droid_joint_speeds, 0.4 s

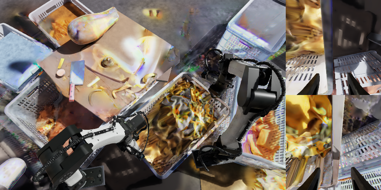R joints -18 116 68 -47 4 -50, 305 -421 340, -10 -4 -99, 53 -85 -2, 51. L joints -59 105 48 -36 2 89, 129 83 330, -6 2 -100, -53 85 4, 47. Camera -11 2 1227, 39 -3 -92, -16 -99 -3

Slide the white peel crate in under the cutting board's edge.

[0.01, 0.20, -0.07, 0.25, 0.02, 0.01, 0.47, 0.00, 0.25, -0.08, 0.33, -0.01, -0.01, 0.51]
